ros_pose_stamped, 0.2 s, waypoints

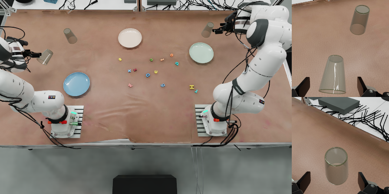R 677 -613 125, 58 47 -67, 63 -78 0, 89. L 445 753 148, 58 -19 -80, -32 -95 -1, 89. Camera -276 -23 1193, 33 -2 -94, -2 -100 1
right_pose: {position: {x: 0.6772, y: -0.6130, z: 0.1254}, orientation: {x: -0.862, y: -0.304, z: -0.383, w: 0.136}}
right_gripper: {position: 0.0888}
left_pose: {position: {x: 0.4449, y: 0.7533, z: 0.1482}, orientation: {x: 0.935, y: -0.156, z: 0.317, w: 0.047}}
left_gripper: {position: 0.0885}

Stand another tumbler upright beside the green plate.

right_pose: {position: {x: 0.6771, y: -0.6131, z: 0.1254}, orientation: {x: -0.861, y: -0.304, z: -0.383, w: 0.136}}
left_pose: {position: {x: 0.4547, y: 0.7611, z: 0.1232}, orientation: {x: 0.929, y: -0.170, z: 0.325, w: 0.060}}
left_gripper: {position: 0.0888}
